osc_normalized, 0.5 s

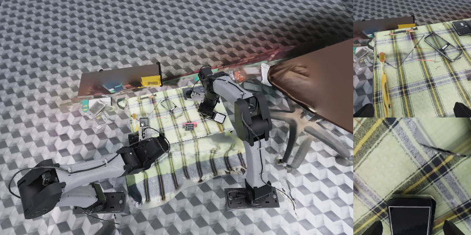R 407 -162 34, 2 5 -100, 89 -45 0, 70. L 255 103 132, 84 0 -55, 0 -100 0, 91. Camera -103 -17 950, 46 0 -89, -3 -100 -2

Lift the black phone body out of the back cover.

[-0.005, -0.003, -0.002, -0.001, 0.004, 0.000, -0.52, 0.000, 0.000, 0.000, 0.000, 0.000, 0.000, -0.98]
